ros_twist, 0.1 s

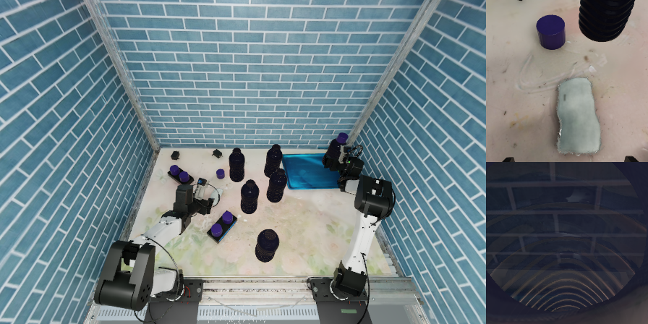R 611 -451 83, 98 5 -17, 5 -100 0, 93. L 344 223 90, 72 -30 -62, -38 -92 0, 72. Camera -115 70 882, 65 -2 -76, -1 -100 2

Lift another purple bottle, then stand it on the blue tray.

right_twist: {linear: {x: -0.112, y: 0.017, z: 0.021}, angular: {x: 0.00, y: 0.23, z: 0.01}}
right_gripper: {position: 0.094}
left_twist: {linear: {x: 0.000, y: 0.000, z: 0.000}, angular: {x: 0.00, y: 0.00, z: 0.00}}
left_gripper: {position: 0.072}
